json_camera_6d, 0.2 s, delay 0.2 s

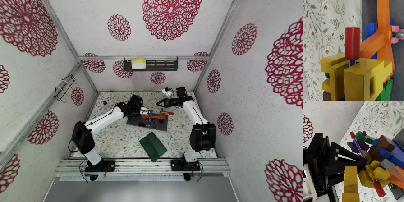R 52 22 778, -93 11 34, 35 9 93, 14. L -71 74 840, 36 11 93, -16 99 -5, 5. Camera 887, 0 -64 -77
{"right": {"position": [0.052, 0.022, 0.778], "rotation": [-0.078, -0.990, 0.119, 0.347, 0.085, 0.934], "gripper": 0.014}, "left": {"position": [-0.071, 0.074, 0.840], "rotation": [0.920, 0.132, -0.369, -0.162, 0.985, -0.051], "gripper": 0.005}}

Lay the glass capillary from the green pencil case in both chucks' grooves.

{"right": {"position": [0.052, 0.022, 0.778], "rotation": [-0.078, -0.990, 0.118, 0.347, 0.084, 0.934], "gripper": 0.000}, "left": {"position": [-0.071, 0.075, 0.842], "rotation": [0.918, 0.136, -0.373, -0.164, 0.985, -0.046], "gripper": 0.000}}
